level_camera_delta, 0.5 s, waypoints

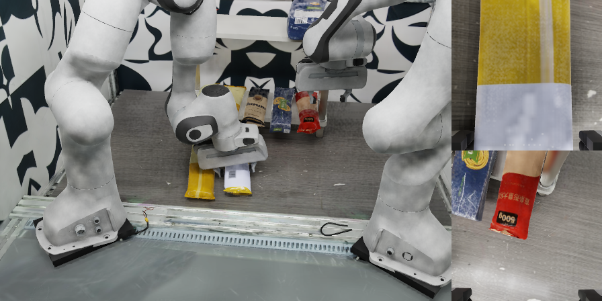R 298 615 1234, 0 100 -1, 99 0 12, 77. L 31 801 1136, 21 97 10, 98 -20 -3, 77. Camera 826, 0 54 84, 100 0 0

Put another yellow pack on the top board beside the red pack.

R500500500500500500501 L507507499501498523501
